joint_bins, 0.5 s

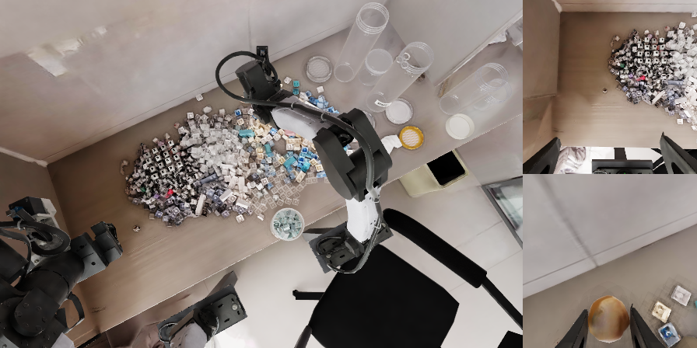R joints 9 122 77 -4 24 26, 533 -210 50, 67 -29 -68, -42 -91 -3, 36. L joints 13 77 98 -85 6 12, 270 278 306, 45 1 -89, 0 -100 -1, 92. Camera 141 -10 829, 18 -9 -98, -46 -89 0

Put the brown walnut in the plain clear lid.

60 52 48 126 42 34 69 128 128 128 128 128 128 255
